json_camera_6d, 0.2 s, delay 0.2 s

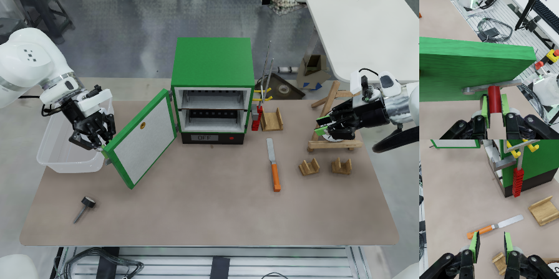R 319 -38 768, -70 22 68, 36 -72 60, 39. L -273 32 732, 51 83 24, -51 51 -69, 20. Camera 867, -1 -56 -83
{"right": {"position": [0.319, -0.038, 0.768], "rotation": [-0.621, -0.660, -0.423, 0.357, -0.719, 0.597], "gripper": 0.039}, "left": {"position": [-0.273, 0.032, 0.732], "rotation": [0.691, -0.231, -0.685, -0.512, 0.513, -0.689], "gripper": 0.020}}

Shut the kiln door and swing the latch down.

{"right": {"position": [0.373, -0.019, 0.742], "rotation": [-0.611, -0.738, -0.285, 0.508, -0.642, 0.574], "gripper": 0.040}, "left": {"position": [-0.236, 0.056, 0.717], "rotation": [0.714, -0.338, -0.614, -0.342, 0.597, -0.726], "gripper": 0.000}}
